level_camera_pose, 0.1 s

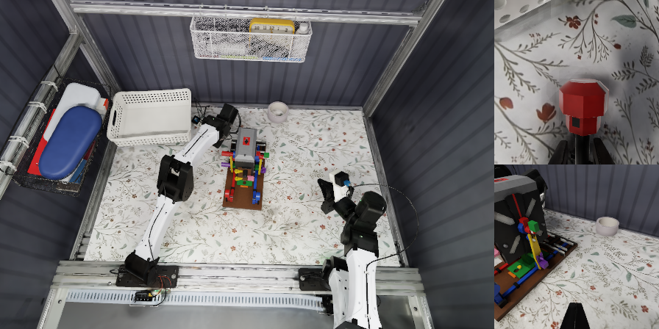R 253 781 366, -47 25 85, 87 1 48, 0. L -121 954 668, -23 84 49, 51 -32 80, 22. Camera 981, 1 88 48, 100 -2 0
R563695342453525585587501548000 L470739417477584549551468580022

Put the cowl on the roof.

L469740419480585549551466579021
